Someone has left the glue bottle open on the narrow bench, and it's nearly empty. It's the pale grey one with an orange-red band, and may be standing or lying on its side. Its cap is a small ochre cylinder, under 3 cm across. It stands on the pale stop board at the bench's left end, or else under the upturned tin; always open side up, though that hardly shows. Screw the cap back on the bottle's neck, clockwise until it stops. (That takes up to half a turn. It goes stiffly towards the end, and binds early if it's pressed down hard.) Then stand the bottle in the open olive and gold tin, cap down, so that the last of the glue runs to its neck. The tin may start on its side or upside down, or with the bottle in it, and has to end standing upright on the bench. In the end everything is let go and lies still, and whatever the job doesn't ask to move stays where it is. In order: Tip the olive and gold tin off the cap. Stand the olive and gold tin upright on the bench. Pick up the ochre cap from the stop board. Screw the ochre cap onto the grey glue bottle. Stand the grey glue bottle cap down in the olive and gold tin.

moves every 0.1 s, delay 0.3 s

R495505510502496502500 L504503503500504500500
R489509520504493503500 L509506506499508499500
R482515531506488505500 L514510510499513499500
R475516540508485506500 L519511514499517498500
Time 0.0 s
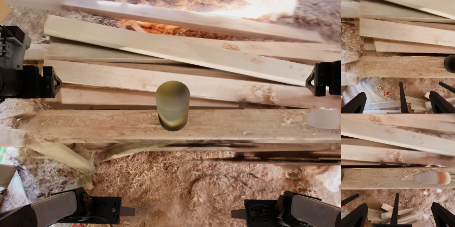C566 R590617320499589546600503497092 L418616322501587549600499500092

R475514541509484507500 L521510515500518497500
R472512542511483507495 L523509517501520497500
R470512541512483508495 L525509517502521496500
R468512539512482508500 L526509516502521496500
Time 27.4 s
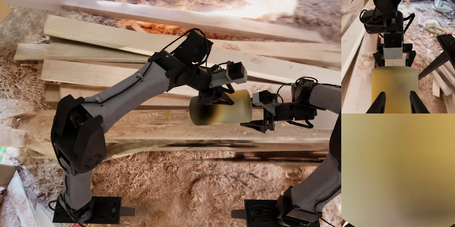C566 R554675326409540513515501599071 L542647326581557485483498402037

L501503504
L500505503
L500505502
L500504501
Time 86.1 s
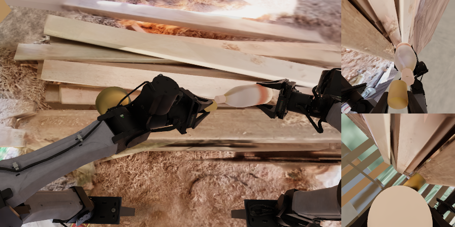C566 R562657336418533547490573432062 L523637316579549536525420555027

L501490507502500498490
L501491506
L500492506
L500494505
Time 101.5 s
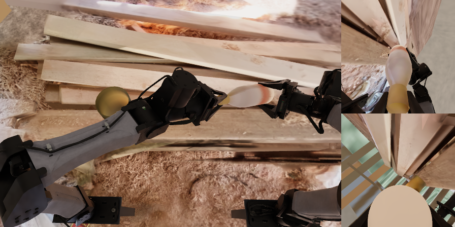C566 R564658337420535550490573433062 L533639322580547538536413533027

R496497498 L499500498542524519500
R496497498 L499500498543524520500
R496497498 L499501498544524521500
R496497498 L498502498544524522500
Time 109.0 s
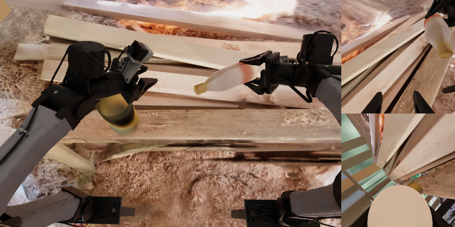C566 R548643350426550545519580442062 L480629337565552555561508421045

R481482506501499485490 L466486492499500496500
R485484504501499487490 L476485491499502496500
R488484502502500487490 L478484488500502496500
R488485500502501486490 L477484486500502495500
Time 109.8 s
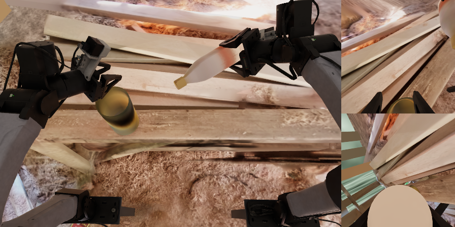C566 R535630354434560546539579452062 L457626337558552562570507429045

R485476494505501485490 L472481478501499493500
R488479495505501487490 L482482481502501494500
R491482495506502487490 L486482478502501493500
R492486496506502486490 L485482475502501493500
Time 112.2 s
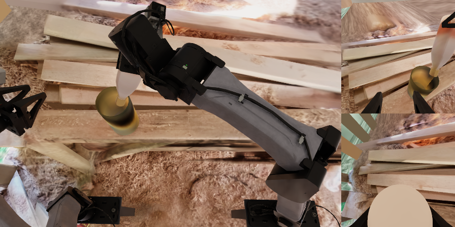C566 R475609340463554576588547509062 L420609314541535584589504455045

R498480506512508501490
R497482505510507501490 L498501500
R496484504509506501490
R497483504509506501490
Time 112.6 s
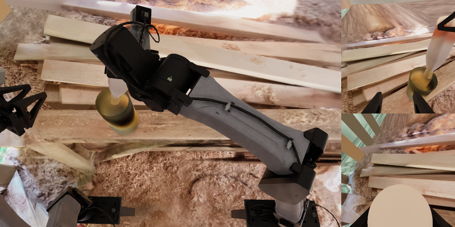C566 R471607339466549580589543512062 L421609314542535584589503454045

R498483504509506502490
R498483503509506502490
R499483504508506502490
R501485506507506502490
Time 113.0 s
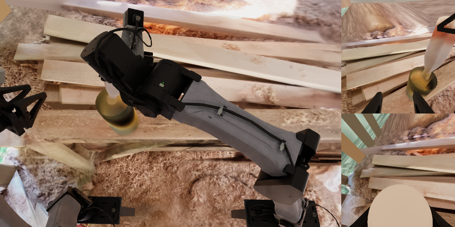C566 R469606337467547582590541513062 L420609314542535584589502455045

R503486508506506503490
R505487508506506503490
R505486508506506503490
R505487507506506503490
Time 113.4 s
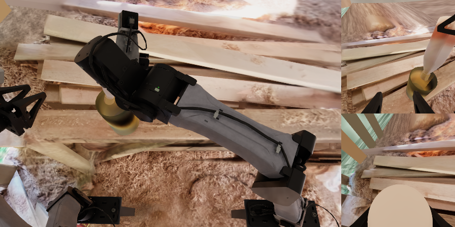C566 R467606336467545583590541514062 L420609314542535584589502455045

R505489506505505502490
R503492504503504502490
R502495502502502501490
R501497501
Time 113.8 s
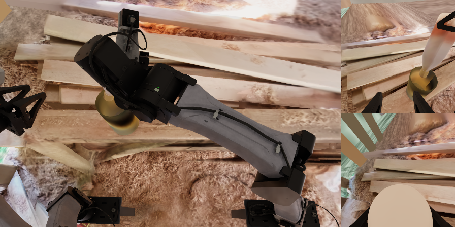C566 R467604337468542585590541513062 L420609314542535584589503455045

hold
hold
hold
hold
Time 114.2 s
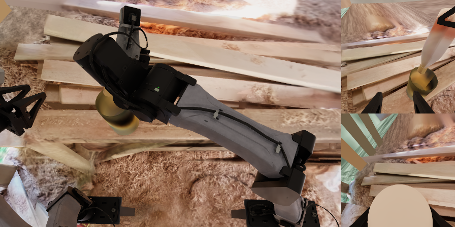C566 R468602339470539587590542512062 L420609314542535584589503455045

R495511497499499498490
R490521495499499496490
R484534492499499492490
R479548491499499488490
R481549493499499487490
R481551494500500485490
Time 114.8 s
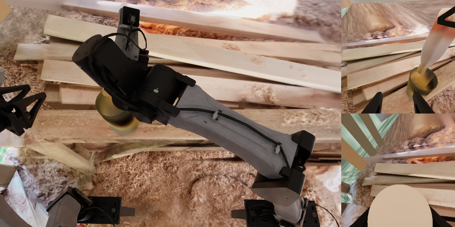C566 R467603338470538587590542512062 L420609314542535584589503455045

R482548495502501485490
R483544495503501485490
R483547494504501483490
R485549495505501481490
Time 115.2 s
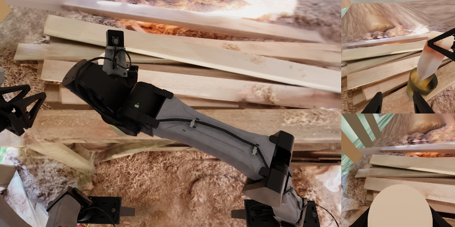C566 R460615335472542587594532514062 L420609314542535584589503455045

R489545496505501482490
R492543497505501483490
R496539498505502484490
R498534500504502486490
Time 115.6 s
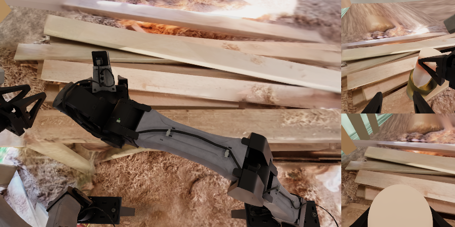C566 R454626332477541588597519516062 L420609314542535584589503455045

R500531500503502488490
R502529500502502490490
R503527499501501491490
R503526499501501492490
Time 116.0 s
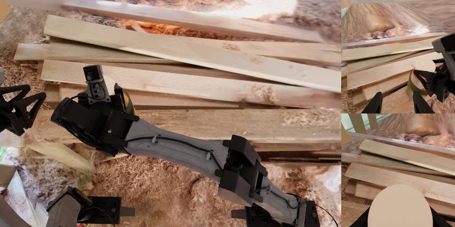C566 R451634332482539590598507517062 L420609314542535584589503455045

R502526498500501492490
R502526498500501492490
R503526498500501493490
R504526499500501493490
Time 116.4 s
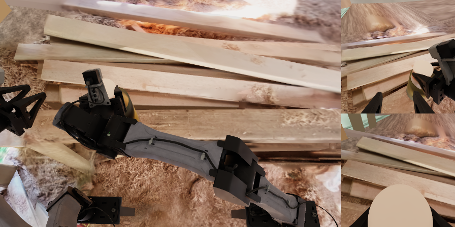C566 R450638332484538591599503517062 L420609314542535584589503455045

R505523499499501494490
R504519499499501495490
R504517499499501495490
R504517499499501495490
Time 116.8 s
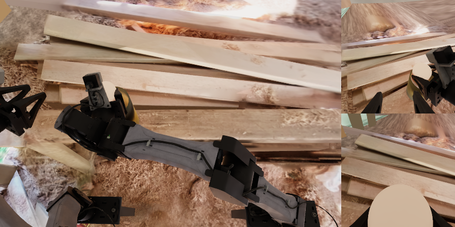C566 R450641331484538591599501517062 L420609314542535584589503455045

R505518499499501494490
R505518499499501494490
R504516499499501495490
R503512499499501496490
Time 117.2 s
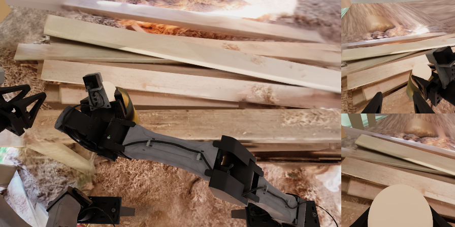C566 R450641332484537591599501517062 L420609314542535584589503455045

R502506499
R502502499
R502503499
R502503499
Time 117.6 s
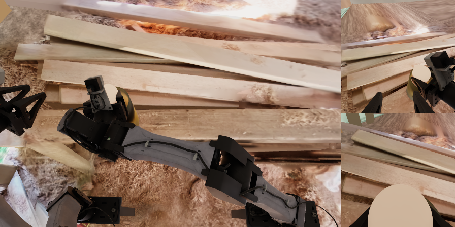C566 R450645331486538591599498516062 L420609314542535584589503455045

R502502499
R502502499
R502503499
R502502499
R501502499
R501502499
hold
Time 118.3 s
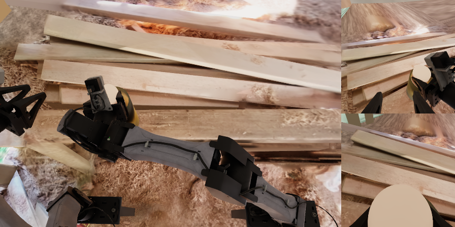C566 R451645331487538592599498515062 L420609314542535584589503455045

hold
R500501500500499499514
R500501500500499499512
R500501500500499499511
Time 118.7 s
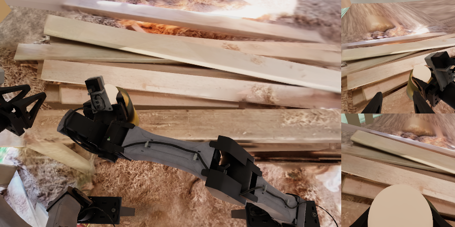C566 R451645331487538592599498515062 L420609314542535584589503455045

R499502499
R499502500
R499502500
R500499495
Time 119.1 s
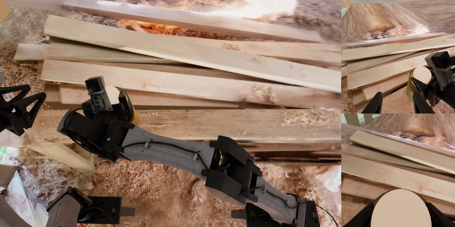C566 R451645331488538592599498514073 L420609314542535584589503455045

R501496490
R503489479499499499508
R505481470499499499508
R513475462499499500513
R521470460499500502509
R523469470500501504505
R528467479501503506500
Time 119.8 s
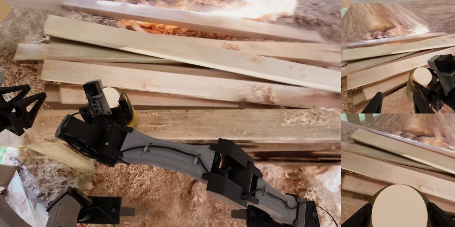C566 R451644327487538591599494516082 L420609314542535584589503455045

R529465487503505509500
R530465489503505510500
R525462489504505512500
R518464493504505512500
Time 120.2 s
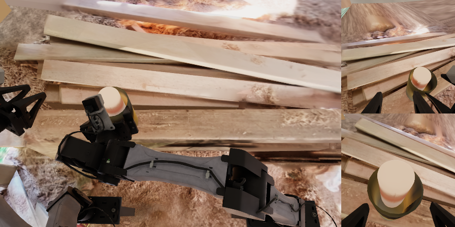C566 R458643315487543589597487520088 L420609314542535584589503455045

R516466495505505512500
R515470497504505511500
R516472497504504510500
R514469497504504511500
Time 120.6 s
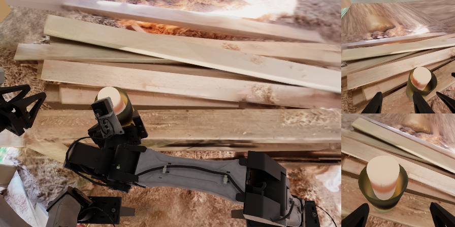C566 R463640312487543589597488520088 L420609314542535584589503455045

R514468497505504511500
R512468497505504512500
R513469497505504512500
R510470498504504512500
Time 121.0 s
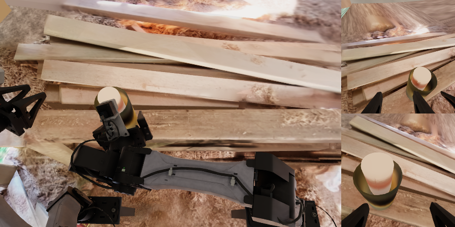C566 R466640311488543589597487520088 L420609314542535584589503455045

R507469500504505513500
R504470501504505513500
R504471502504504512500
R504470502505504512500
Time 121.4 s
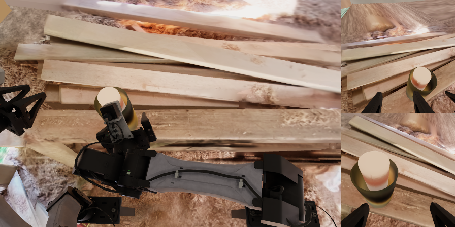C566 R468640309488543589597487520088 L420609314542535584589503455046

R504470502505504512500
R503473502504504511500
R501480501503503509500
R498490501502502506500
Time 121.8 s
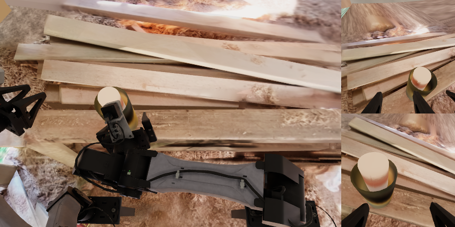C566 R469637309488542590598489518088 L420609314542535584589503455046

R496495501501500504500
R495496501
R496497501
R498499500
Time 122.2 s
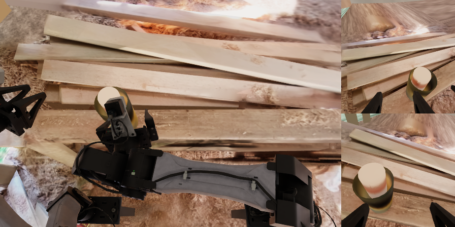C566 R470633310488539591599494515089 L420609314542535584589503455046

hold
hold
hold
hold
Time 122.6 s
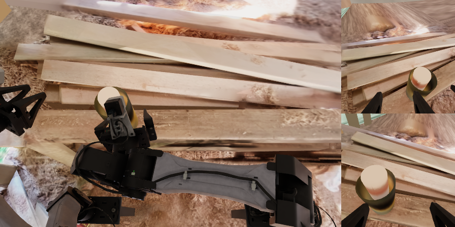C566 R469632310487538592599497515089 L420609314542535584589503455046

hold
hold
hold
hold
hold
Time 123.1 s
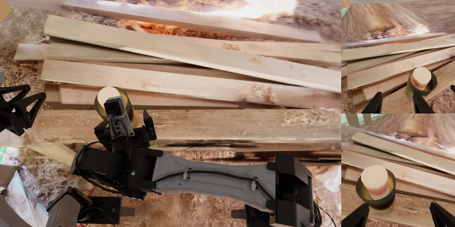C566 R469632310487538592599497515089 L420609314542535584589503455046

hold
hold
hold
hold
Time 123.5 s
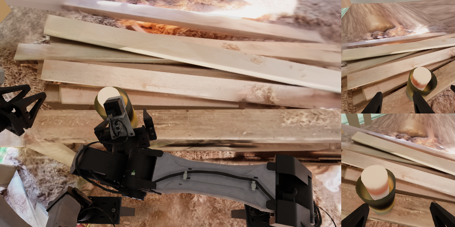C566 R469632310487538592599496516089 L420609314542535584589503455046

hold
hold
hold
hold
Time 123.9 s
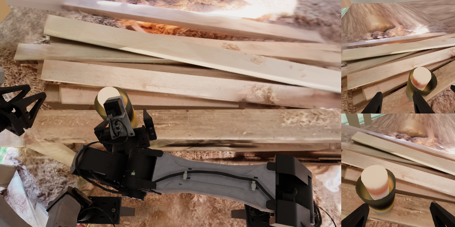C566 R469632310487538592599496516089 L420609314542535584589503455046

done
